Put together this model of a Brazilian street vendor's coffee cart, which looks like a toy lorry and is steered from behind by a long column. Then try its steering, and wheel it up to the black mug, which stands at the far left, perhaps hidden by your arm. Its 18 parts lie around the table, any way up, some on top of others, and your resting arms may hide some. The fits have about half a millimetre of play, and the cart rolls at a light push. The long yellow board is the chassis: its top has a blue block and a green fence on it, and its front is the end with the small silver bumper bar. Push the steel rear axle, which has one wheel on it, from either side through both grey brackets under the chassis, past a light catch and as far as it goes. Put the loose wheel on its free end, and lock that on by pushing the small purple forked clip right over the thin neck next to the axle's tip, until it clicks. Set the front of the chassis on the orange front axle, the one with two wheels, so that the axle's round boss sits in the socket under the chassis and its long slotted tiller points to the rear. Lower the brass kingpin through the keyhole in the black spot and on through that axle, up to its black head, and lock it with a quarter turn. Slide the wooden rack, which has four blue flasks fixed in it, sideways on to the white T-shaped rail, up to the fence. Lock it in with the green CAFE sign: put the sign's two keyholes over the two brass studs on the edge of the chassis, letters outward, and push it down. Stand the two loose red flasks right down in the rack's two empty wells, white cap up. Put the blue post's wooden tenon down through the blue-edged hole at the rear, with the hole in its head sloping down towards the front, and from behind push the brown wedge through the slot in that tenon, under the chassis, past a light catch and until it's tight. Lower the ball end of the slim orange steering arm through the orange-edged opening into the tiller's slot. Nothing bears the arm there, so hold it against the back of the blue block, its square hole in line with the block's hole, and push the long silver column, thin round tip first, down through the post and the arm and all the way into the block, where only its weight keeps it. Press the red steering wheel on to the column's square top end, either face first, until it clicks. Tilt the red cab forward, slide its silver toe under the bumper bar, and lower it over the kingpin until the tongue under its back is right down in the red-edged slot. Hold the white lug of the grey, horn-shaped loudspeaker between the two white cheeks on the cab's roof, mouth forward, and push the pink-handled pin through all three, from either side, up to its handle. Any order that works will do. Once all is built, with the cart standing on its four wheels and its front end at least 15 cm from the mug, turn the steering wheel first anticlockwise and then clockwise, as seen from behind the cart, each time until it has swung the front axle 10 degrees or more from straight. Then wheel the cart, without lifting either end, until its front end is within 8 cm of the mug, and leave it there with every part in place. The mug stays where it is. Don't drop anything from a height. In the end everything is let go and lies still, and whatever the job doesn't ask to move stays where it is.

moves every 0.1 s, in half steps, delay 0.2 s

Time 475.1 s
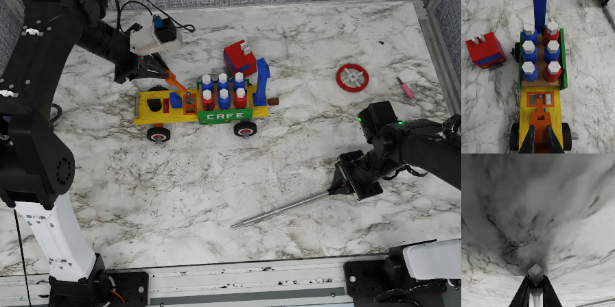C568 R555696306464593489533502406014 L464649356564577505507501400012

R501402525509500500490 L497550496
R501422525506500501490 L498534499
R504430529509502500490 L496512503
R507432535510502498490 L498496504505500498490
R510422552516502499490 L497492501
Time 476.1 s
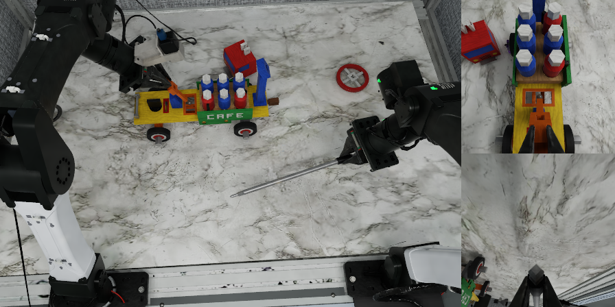C568 R556671319464593504531515406014 L463657355564577503507498400012

R523414565530500495490 L502494496
R526414564530500495490 L502496496
R528416565529500492490
R528418565529500492490
R530420566529502490490
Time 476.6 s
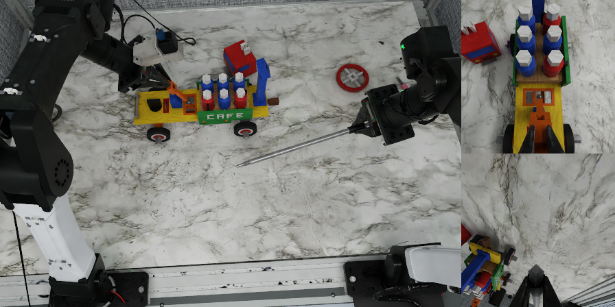C568 R559658329466592518530529409014 L463657355564577504507499400011

R533420563529502490490
R535418564532502489490
R538416568533502487490
R539416569533502487490
R539416569534502486490
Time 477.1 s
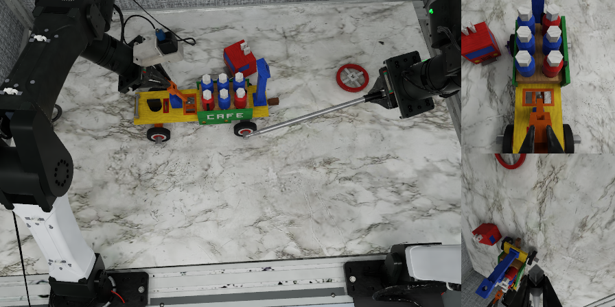C568 R564643340471589534530542414014 L463657355564577504507499400011

R541418570535504484490
R540420567535504484490
R539426566534504486490
R535432560531504487490
R526440560529502486490
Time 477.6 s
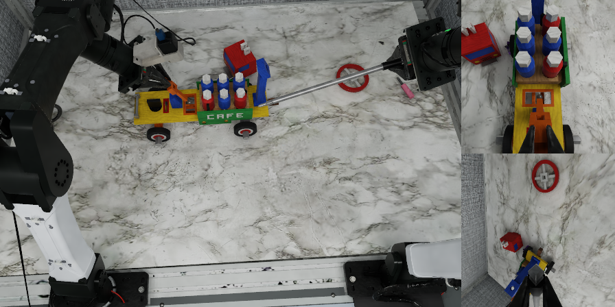C568 R570633349477586547531552420014 L463657355564576504507499400011

R518446558529502487490
R514450556528502489490
R513452551527502491490
R512450548525502490490
R508450546525500490490
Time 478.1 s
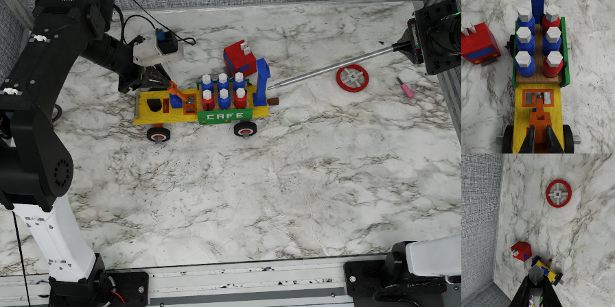C568 R573628355483583554532556424014 L463657355564576504507499400011

R505450547525500490490
R504452547525500490490
R505454543524500492490
R506456537523500494490
R506458532521500495490
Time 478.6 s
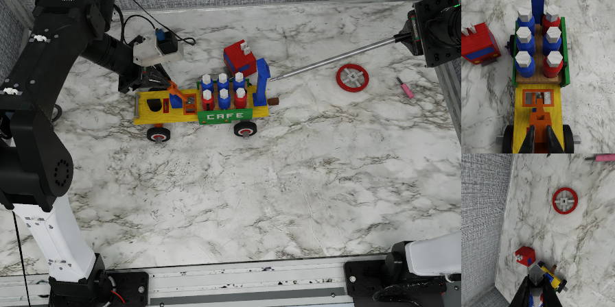C568 R574626359486581557534558426014 L463657355564576504507499400011

R505460530520500496490
R505460530520500496490
R505460530520500496490
R505464525517500497490
R505476518511500496490
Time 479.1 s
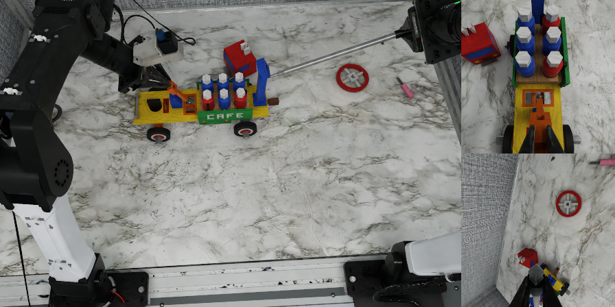C568 R574625360487579560534560428014 L463657355564576504507499400011

R502490510
R503500504
hold
hold
hold
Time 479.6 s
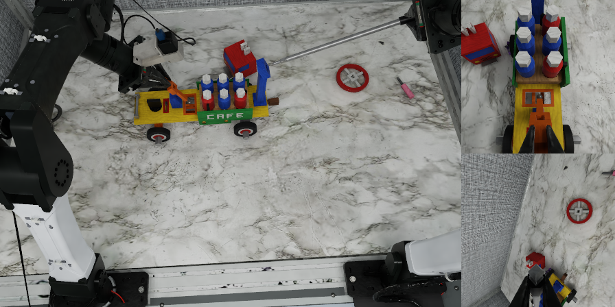C568 R575621363488575565535564432014 L463657355564576504507499400011

hold
hold
hold
L495500502
L489500504502500501490
L490500502
L492500503
L496500500
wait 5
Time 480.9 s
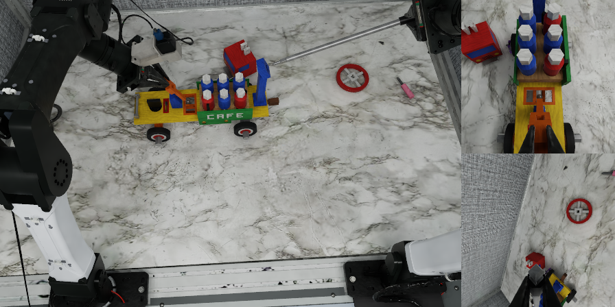C568 R575621363488575565535564432013 L463657355564576504507500400011

L500506500
L504512500
L506516501
L510516503
L509510504
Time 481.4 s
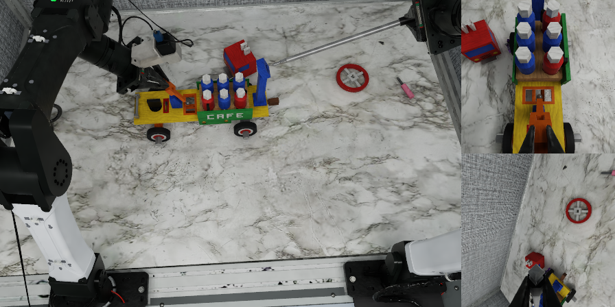C568 R575621363488576564535564431013 L462658355564576504507499400011

L511510505
L511510505
L512510504
L513512504
L516512504
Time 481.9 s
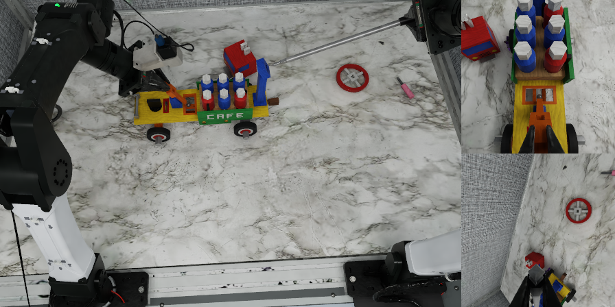C568 R575621363488576564535564431013 L462661355564576504507500400011

L514510503
L513506502
L508506502
L506506501
L506506501
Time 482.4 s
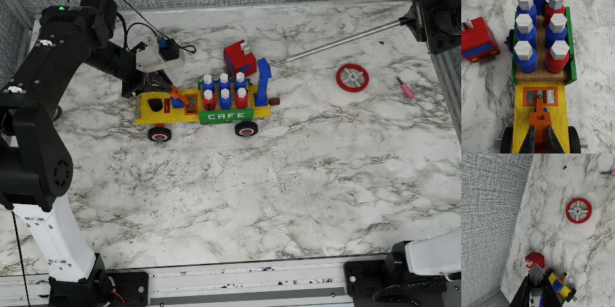C568 R575621363488576564535564431013 L464662356565576505507500400011

L506506501
L504506500
L502506501
L498506499
L496506500
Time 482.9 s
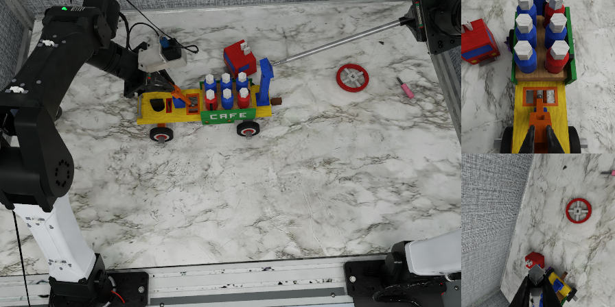C568 R575621363488576564535564431014 L465662356565576505507500400011

L496506500
L496506500
L496506500
L496506500
L496504500
L496506500
L496504500
L498504499
L503504499
L506504501
L511506501
L513510500
L513512500
L513516500496498503490
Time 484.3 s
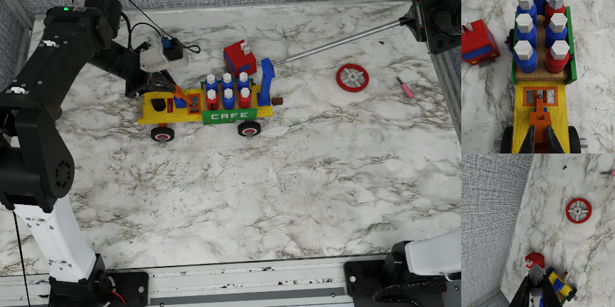C568 R575621363488576564535564431014 L466662356565576505507501400011

L511520501
L512524499
L512530499
L511534501
L509534500
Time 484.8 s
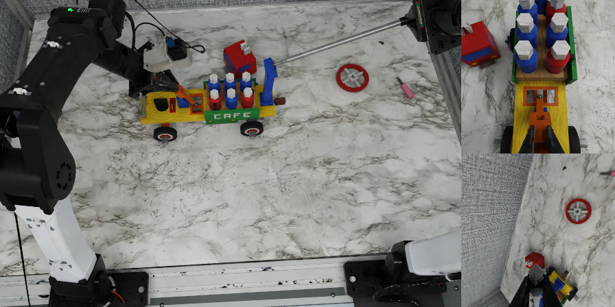C568 R575621363489576564535564431014 L467662356565576506508501400011

L509534500
R496500500 L500500500500500500490
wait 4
L502492501
L502484501
L502478501
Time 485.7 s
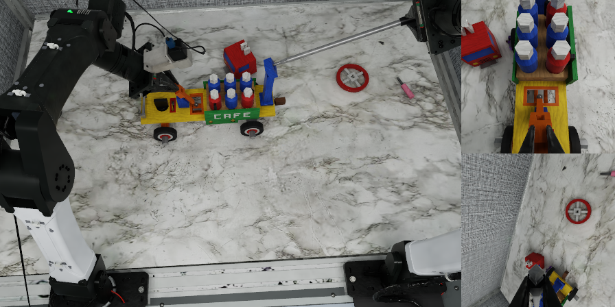C568 R575621363489576564535564431014 L467662356564576507508502400012

L504470502
L506464501
R504500500 L510458503502502492490
R504500500 L514464503501502489490
L514470503501502489490
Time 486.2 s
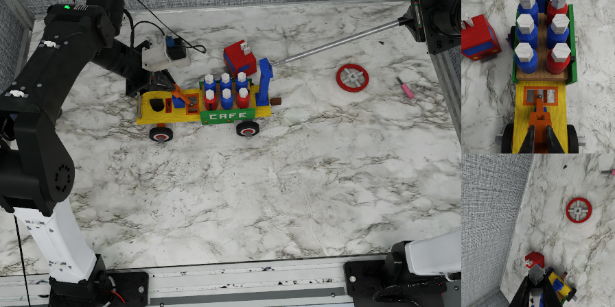C568 R574621363488576564535564432014 L465660355560580507509501400012

L514474503501502489490
L516476504502502487490
L516476504504502488490
L515476505504502488490
L515476505504502488490
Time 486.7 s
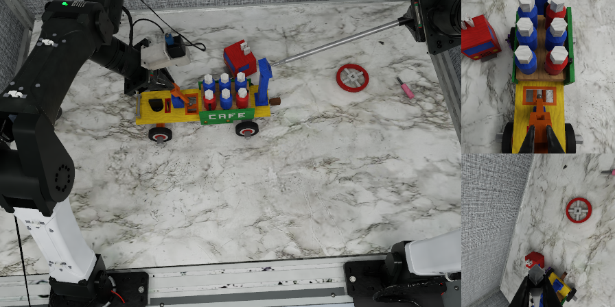C568 R574621363488576564535564432014 L465659355560580506509501400012

L514480503502502487490
L512488499500502491490
L508496497
hold
hold
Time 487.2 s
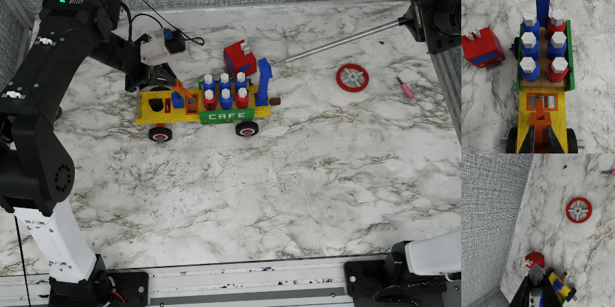C568 R574621363488576564535564432014 L467656356564577507508502400012

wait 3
L494504499
L487504498497502501490
L487504498
L485504499
L479508498496502500490
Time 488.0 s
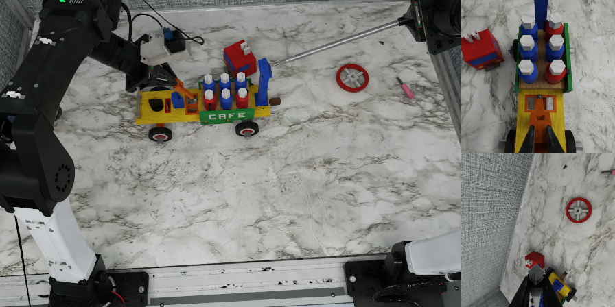C568 R574621363488576564535564432014 L467656355564576506508501400012

L476508499
L480508499
L487506498
L492504498
L493504501
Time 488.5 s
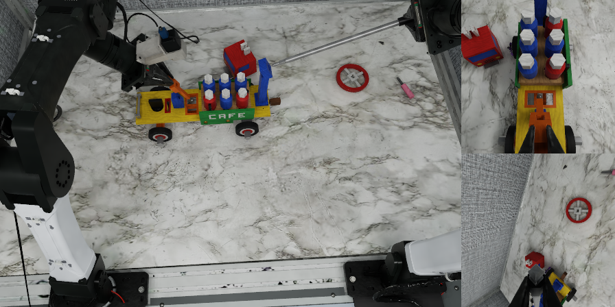C568 R574621363488576564535564431014 L465656355564576505507500400011

L493504501
L493504501
L495504502
L497502501
hold
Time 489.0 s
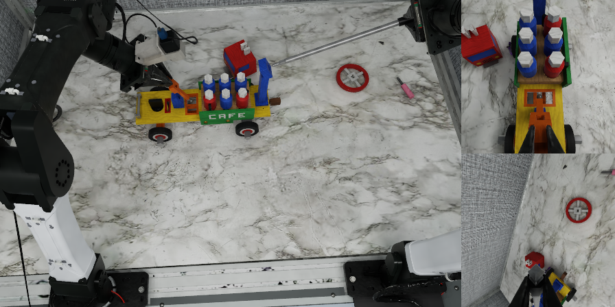C568 R574621363488576564535564431014 L464656356564576505507500400011

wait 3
L503506499
L503512499
L505518498
L506526496
L506522496
L507518499
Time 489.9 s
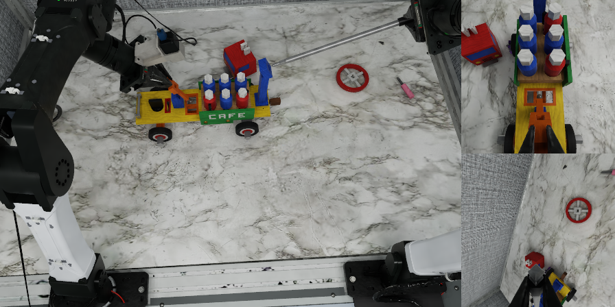C568 R574621363488576564535564431014 L464658355564576504507499400011

L509518500
L510516498
L511520496
L513520497
L513518497
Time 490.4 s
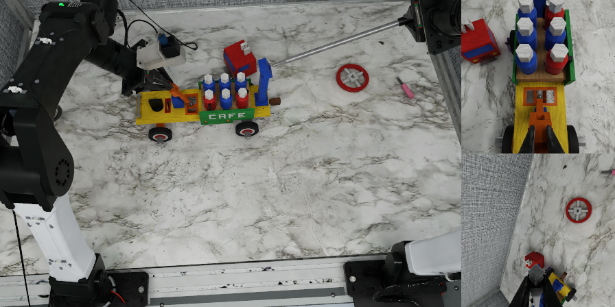C568 R574621363488576564535564431014 L464660356565576504507500400011

L513512497
L511508496
L509508496
L507508495
L505508494
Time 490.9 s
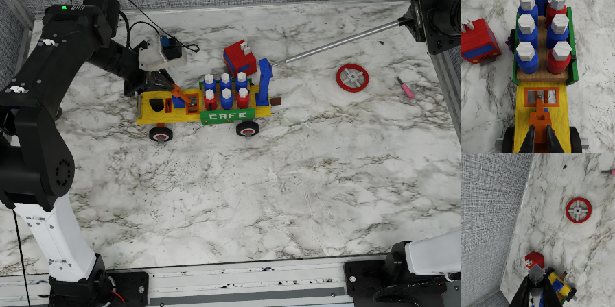C568 R574621363488576564535564431014 L465662356565576505507500400011

L501508494
L496508494497500505490
L494508495498500508490
L494508495498500508490
L493508496498500508490
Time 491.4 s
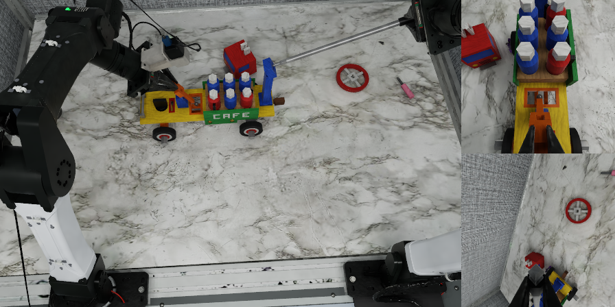C568 R574621363488576564535564431014 L466662356567574505507500400011

L493508496499500506490
L493508496499500506490
L493508496499500506490
L498510495498500508490
L501512494498500508490
L504514496497500510490
L507518495496500509490
L508522493496500509490
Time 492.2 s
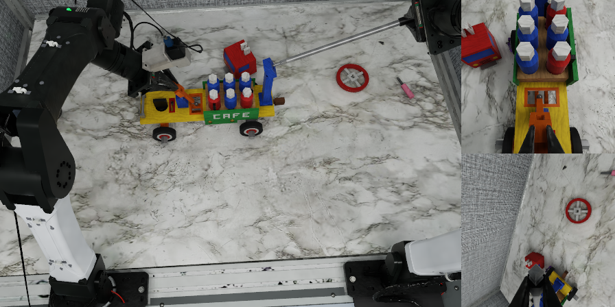C568 R575621363489576564535564431014 L467662356565576506507502400011

L508524493496500509490
L508528493496500509490
R496502500 L508534493494502508490
R496502500 L508538493492502507490
R495502502 L509544491492502507490
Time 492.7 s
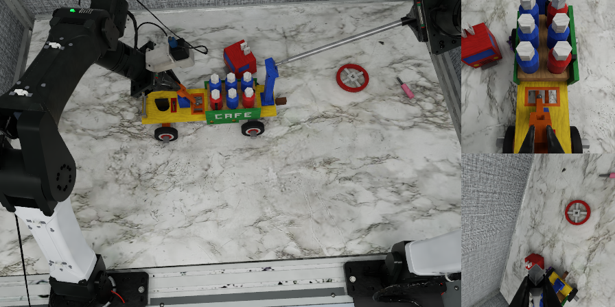C568 R575621363490576565535564431014 L468662356564577507508503400011

R495502502 L500500500500500500490
R495502502
R495504502 L500500500
R495502502
R495502502 L499490502
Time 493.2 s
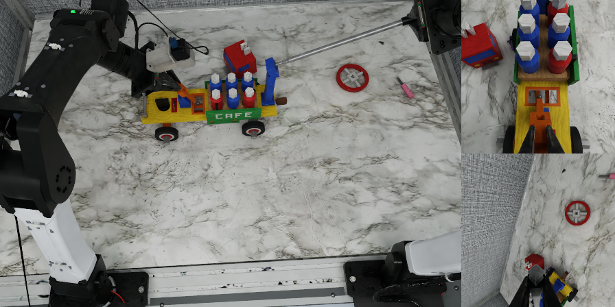C568 R576621363490575565535564431014 L468662356564577508508503400011

R495502502 L499482502
R495502502 L499474502
L503468504
R504502502 L504462506
R510502503 L504458511504500496490
R511502501 L504466511505500494490
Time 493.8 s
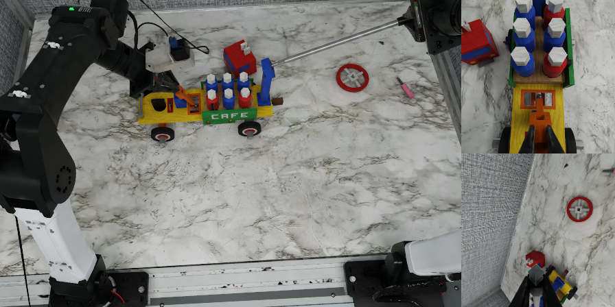C568 R573621363487575564535564432014 L467660355562579506508501400012

R511500501 L504472511505500494490
R509500500 L504478511505500494490
R506500501 L505478512505500494490
R504500500 L504478513505500494490
R504500500 L504478513505500494490
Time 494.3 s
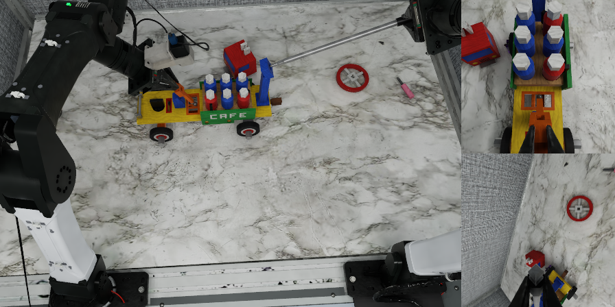C568 R573621363487576564535564432014 L467658355562579506508501400011

R504500500 L504480511505500494490
R504500500 L504486506503500495490
R504498500 L505494503
L504494502
hold
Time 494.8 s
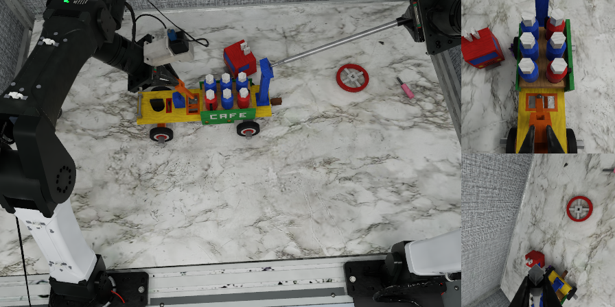C568 R574621363487576564535564432014 L468656356562578507508503400011

hold
hold
hold
hold
hold
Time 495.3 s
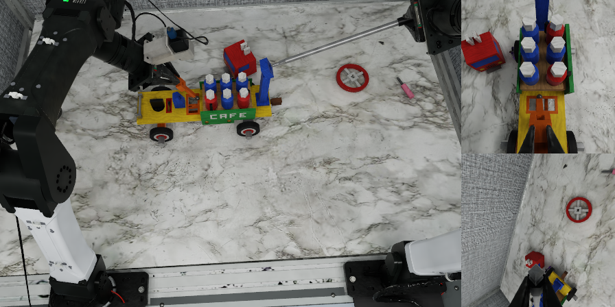C568 R574621363488576564535564431014 L468655356564577507508503400011

hold
L494502499
L487502498497502501490
L482504496
L478504496496502500490
L477506493
L477506493496504500490
L483504494
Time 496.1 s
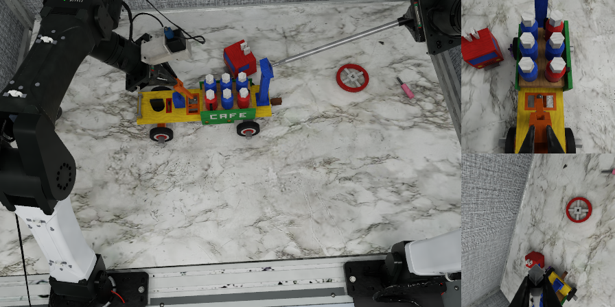C568 R574621363488576564535564431014 L466656356564577505508500400011

L488502496
L493500496
L496500496
L495500497
L495500497
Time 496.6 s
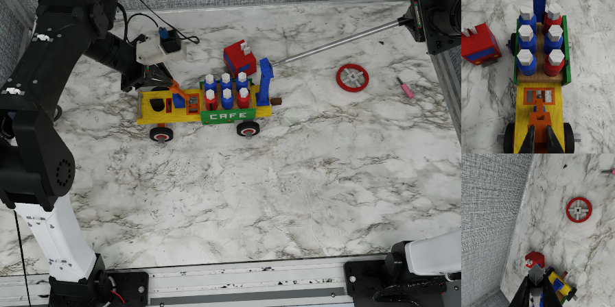C568 R574621363488576564535564431014 L465656355564577504507499400011

L496500498
L496500498
hold
hold
hold
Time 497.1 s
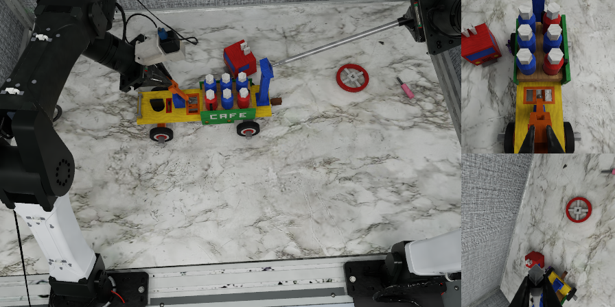C568 R574621363488576564535564431014 L464656355564577504506500400011

hold
L503506499
L505512498
L506520496
L509522496
L512518499
L514514503504498500490
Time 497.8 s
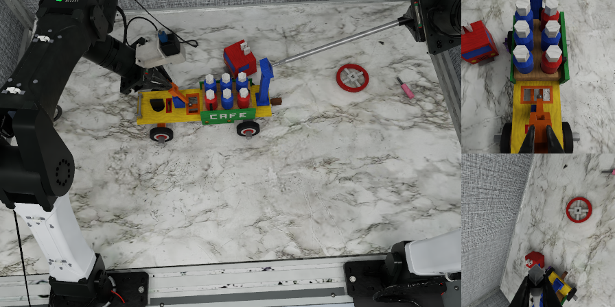C568 R574621363488576564535564432014 L464659354564577502506497400011

L512508504
L513508502
L514506503
L513508502
L508508502504498504490
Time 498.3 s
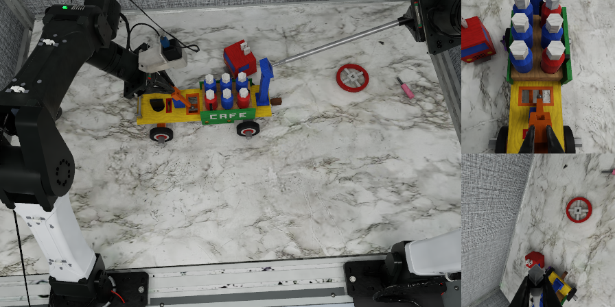C568 R574621363488576564535564432014 L465662354566576503507497400011

L502508501504498506490
L499506502503498508490
L499508502503498508490
L499508502503498508490
L499506502503500508490
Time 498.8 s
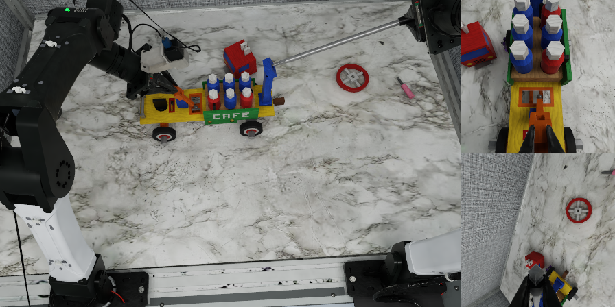C568 R574621363488576564535564432014 L466662354566575503507498400011

L499506502504500506490
L499506502
L499506502
L499506502
L498506504
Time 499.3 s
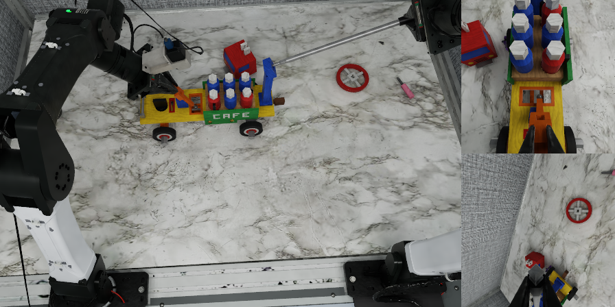C568 R574621363488576564535564432014 L466662354565576504507499400011

L498506504
L501508503
L505508503
L509510504
L512514504
L513518506
L513520506501500503490
R496502500 L513524506
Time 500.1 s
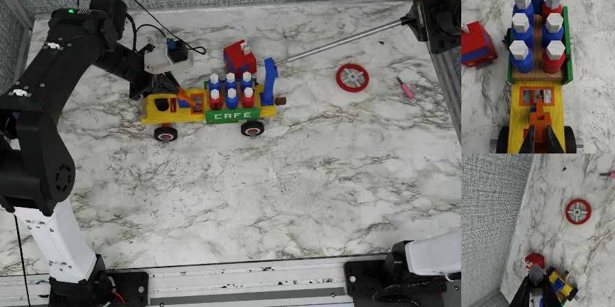C568 R575621363489576565535564431014 L468662354564576505508500400011

R494502499 L513530506
R494502499 L513534511
R494502499 L500500500500500500490
R494504499
R494502499 L500500500
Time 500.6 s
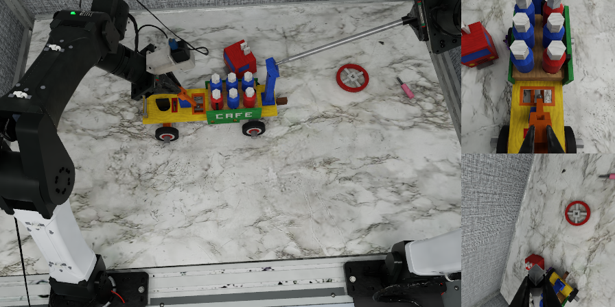C568 R576621363490576565535564431014 L468662354564577506509500400012

R494502499
R494504499 L500490500
R494504499 L500482500
R494504499 L500474500
R496502500 L501468498
L505460498
R507502499 L505458498499500493490
R511502501 L504464496499500493490
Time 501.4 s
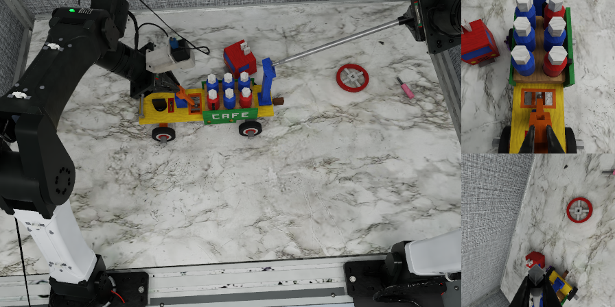C568 R574621363488575565535564432013 L467661355562578507509501400012

R511502501 L506470496497502492490
R509500500 L507474495497502492490
R506500501 L506474496499502493490
R506500501 L506478496499502493490
R504500500 L506478496499502493490
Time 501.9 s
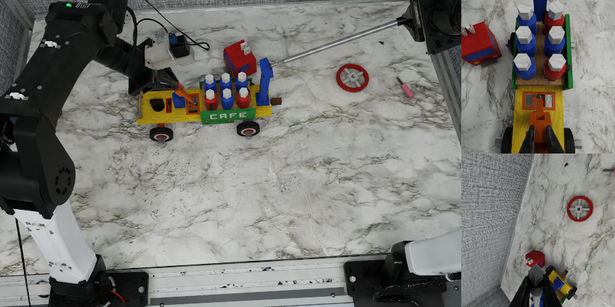C568 R573621363487576564535564432014 L467658355561579507509501400012

R504500500 L505480498500502491490
R504500500 L505486498499502493490
R504500500 L505492498499500493490
R504500500 L505496498
hold
